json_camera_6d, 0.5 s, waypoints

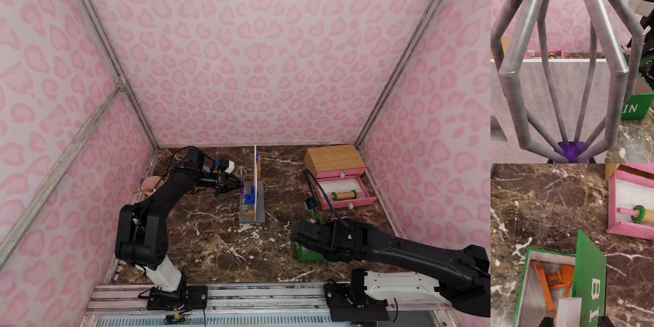R 236 209 703, 12 -2 99, 94 -32 -12, 31. L -18 74 767, 98 14 13, -2 76 -65, 17. Camera 873, -2 -64 -77
{"right": {"position": [0.236, 0.209, 0.703], "rotation": [-0.316, -0.949, 0.021, 0.941, -0.316, -0.117], "gripper": 0.031}, "left": {"position": [-0.018, 0.074, 0.767], "rotation": [0.195, -0.633, -0.749, -0.022, 0.761, -0.649], "gripper": 0.017}}

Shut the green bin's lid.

{"right": {"position": [0.205, 0.229, 0.730], "rotation": [-0.473, -0.878, 0.073, 0.834, -0.473, -0.286], "gripper": 0.050}, "left": {"position": [-0.018, 0.074, 0.767], "rotation": [0.195, -0.631, -0.751, -0.022, 0.762, -0.647], "gripper": 0.004}}
